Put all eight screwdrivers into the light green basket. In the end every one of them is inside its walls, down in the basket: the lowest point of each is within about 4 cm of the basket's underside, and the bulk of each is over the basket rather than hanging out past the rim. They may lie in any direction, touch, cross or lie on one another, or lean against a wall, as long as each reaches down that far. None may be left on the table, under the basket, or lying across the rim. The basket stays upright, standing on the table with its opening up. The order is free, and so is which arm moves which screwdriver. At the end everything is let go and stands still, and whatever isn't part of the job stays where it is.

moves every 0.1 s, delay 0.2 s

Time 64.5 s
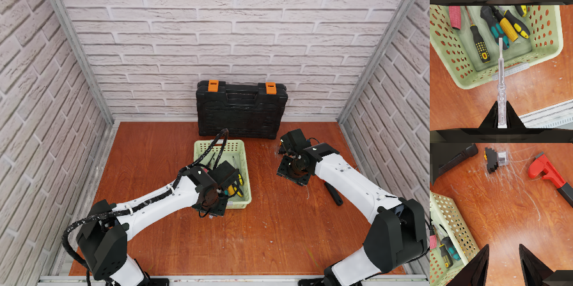C551 R569690370503593537589514457046 L500694340512597519596493472013

R543505510511505494500 L518490545501477494490
R544506510510505493500 L517491545501477495490
R544506509509505493500 L514492543500477496490
R544506508509505493500 L512493543500477497490
R544505508508505492500 L511493543500476498490
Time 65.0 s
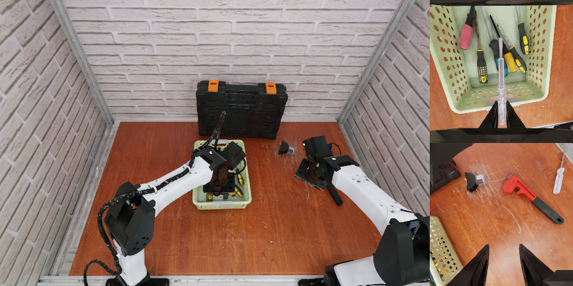C551 R587692370513589545586513450046 L507693357512597521599488498013

R544505507508505492500 L509494542499476499490
R544505508507505492500 L508497542498476500490
R545506507507505491500 L506501540498477500490
R546505507506505491500 L504509536497481502490
R546505507506505491500 L502515533497484503490
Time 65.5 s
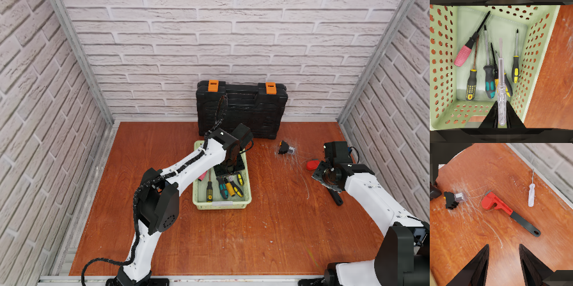C551 R606694370525585547581509442046 L514693375510597523596484524013

R546505507506505491500 L500521527496489504490
R545507507505505491500 L497525521496493504490
R543514509503504492500 L494526513496496505490
R539520511501503494500 L494523509497497504490
R527520510501501496500 L496513506499498502490
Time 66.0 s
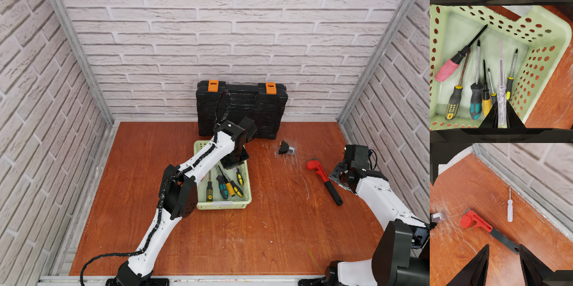C551 R624694369537579548576504435046 L518702388505598521591487538013

R519522510501500497500 L497510506
R515522511 L498509507501499501490
R512522511 L497510507
R510523510500499499500 L498509507
R507521510 L497511507
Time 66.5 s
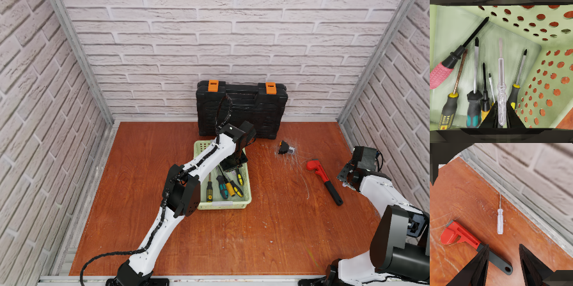C551 R633699371542578546573500432046 L517709389503598517591491539013

R505519510 L497512506500498502490
R505516509 L497510506
R505515508 L498508506
R504517507 L497505506
R504519506 L497504506
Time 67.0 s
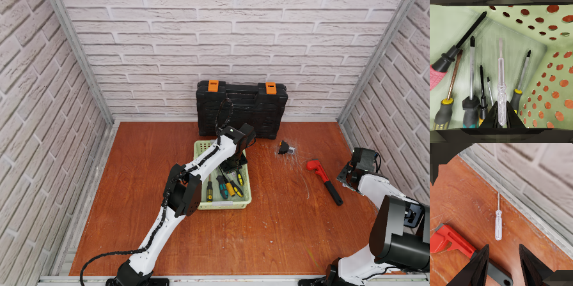C551 R636704373543578545573498432046 L517713389502599516591492540013

R503519505 L497505506
R502516505 L496505505
R501513504 L497501506
R500512503 L496501505
R500512503 L496500505
